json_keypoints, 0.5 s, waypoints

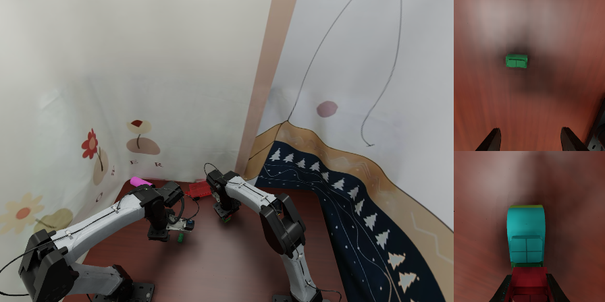R 305 -32 52, 0 -2 -100, 64 -77 2, 30. L 181 190 121, -1 0 -100, -100 -4 1, 55. Camera -94 -54 865, 69 5 -72, 7 -100 1
{"right": {"points": [304.2, -30.2, 172.1, 288.5, -12.9, 51.7, 320.6, -51.8, 52.5]}, "left": {"points": [182.4, 189.6, 241.0, 143.6, 188.4, 121.4, 218.8, 191.6, 120.7]}}

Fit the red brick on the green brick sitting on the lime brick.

{"right": {"points": [304.1, -28.5, 180.1, 292.4, -15.8, 59.9, 316.4, -44.9, 60.4]}, "left": {"points": [182.9, 189.3, 241.6, 143.4, 188.4, 122.0, 219.3, 192.0, 121.1]}}
